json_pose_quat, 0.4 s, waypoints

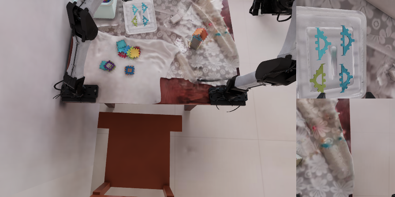R 280 -447 302, 46 -1 -89, 1 -100 2, 95. L 480 107 163, 38 -24 -89, 12 -95 30, 43. Camera -272 11 917, 26 2 -97, 3 -100 -1
{"right": {"position": [0.280, -0.447, 0.302], "rotation": [0.007, 0.971, 0.006, 0.239], "gripper": 0.095}, "left": {"position": [0.480, 0.107, 0.163], "rotation": [0.140, 0.969, 0.089, 0.184], "gripper": 0.043}}

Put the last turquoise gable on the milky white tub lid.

{"done": true}
